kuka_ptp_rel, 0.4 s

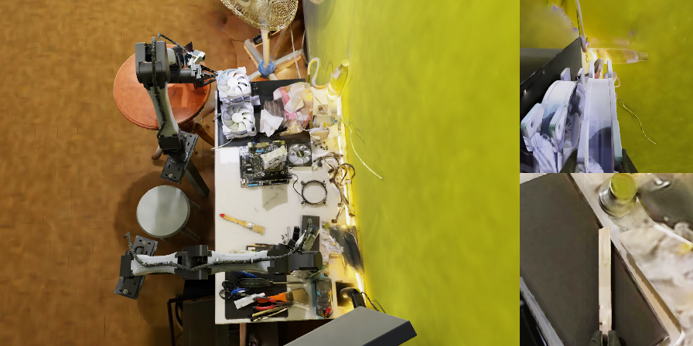R joints 18 151 135 -45 -18 -52, 571 17 28, 35 44 -83, 92 -31 22, 6. L joints 112 122 63 -62 86 31, 49 556 88, 94 33 -6, 7 1 100, 25. Camera 437 -119 1255, -9 28 -96, 96 29 0

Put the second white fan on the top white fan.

R: PTP_REL {A1 0.00, A2 -0.10, A3 -0.19, A4 0.08, A5 0.00, A6 0.00}
R: GRIP(0.0)
L: PTP_REL {A1 -0.05, A2 0.60, A3 -0.19, A4 1.27, A5 0.07, A6 -0.61}
L: GRIP(0.0)
